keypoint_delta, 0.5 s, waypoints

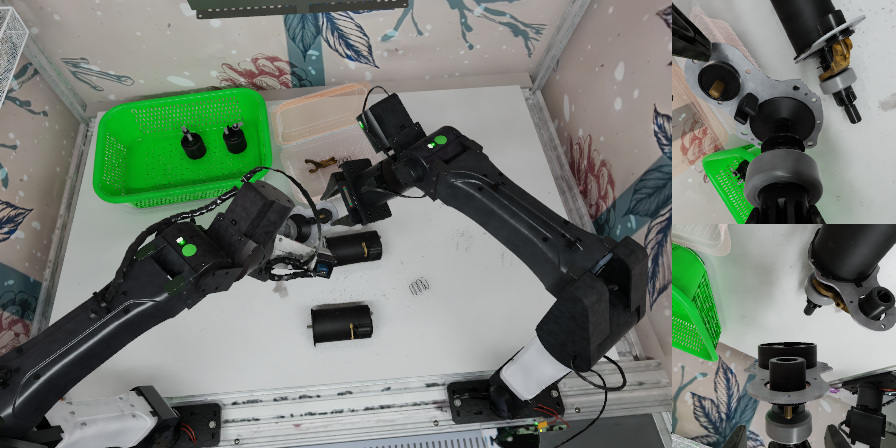R -15 637 349, -65 76 3, 36 34 -87, 42. L -108 633 303, 14 80 58, -33 59 -74, 25. Camera 847, -1 89 45, 100 1 0

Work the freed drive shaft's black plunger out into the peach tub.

R498501500492494498496498491 L500500500509485518492515481
